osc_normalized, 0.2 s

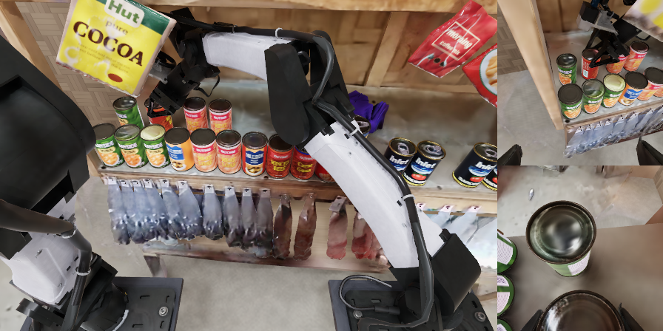R 443 245 76, 10 71 -69, 99 -14 0, 54. L 203 355 222, 84 -26 -48, -29 -96 1, 86. Camera -129 12 494, 67 1 -74, 2 -100 0

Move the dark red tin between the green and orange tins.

[0.001, 0.002, -0.031, 0.000, 0.000, 0.000, 0.08, 0.000, 0.000, 0.000, 0.000, 0.000, 0.000, -0.87]
